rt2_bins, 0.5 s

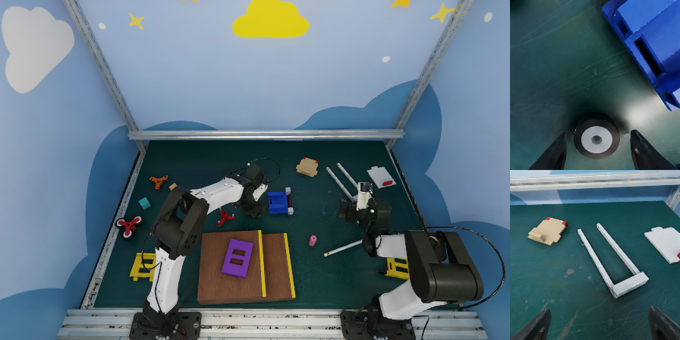R 384 -312 78, 90 0 -45, -1 -100 -1, 92. L 380 59 19, 21 -14 -97, -57 -82 0, 58. Camera -126 36 892, 63 1 -78, 0 -100 -1

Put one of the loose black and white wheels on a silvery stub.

0 128 128 128 128 128 128 0 128 129 128 128 128 128 94
